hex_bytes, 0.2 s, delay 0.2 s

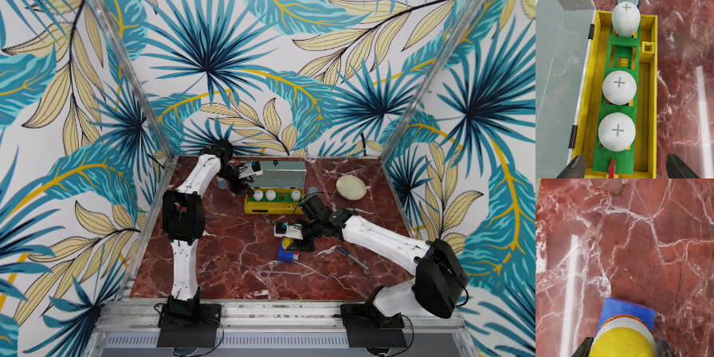R 84 766 315, -58 81 0, 1 0 100, 44. L -58 741 544, 66 75 3, 8 -3 -100, 58. Camera 889, 1 78 62, 100 -1 0

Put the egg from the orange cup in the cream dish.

85581674F8047FB80390A92A8148F98387928565F0
